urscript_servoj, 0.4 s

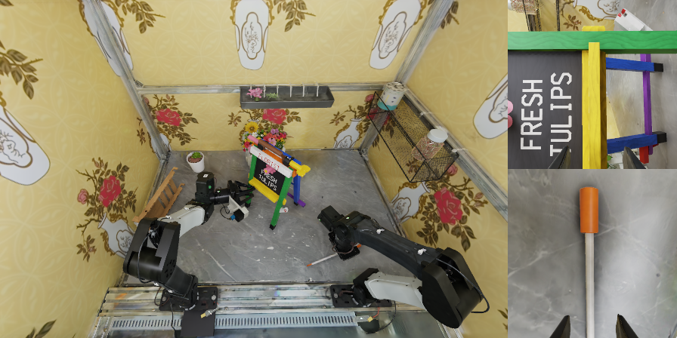R joints 29 69 37 -61 16 101, 151 -271 60, 8 -26 -96, -95 -31 1, 35. L joints -14 89 42 26 60 104, 329 80 202, 26 -95 -17, -13 14 -98, 41. Camera -140 64 889, 65 0 -76, -1 -100 -1
servoj([0.4999, 1.2042, 0.6493, -1.0725, 0.2796, 1.7711]) # right
rq_move(159) # right
servoj([-0.2485, 1.5502, 0.7367, 0.4567, 1.0505, 1.8129]) # left
rq_move(144) # left

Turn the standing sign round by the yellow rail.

servoj([0.5029, 1.2047, 0.6493, -1.0760, 0.2844, 1.7790]) # right
rq_move(158) # right
servoj([-0.2906, 1.5841, 0.7435, 0.5331, 1.0238, 1.7585]) # left
rq_move(143) # left
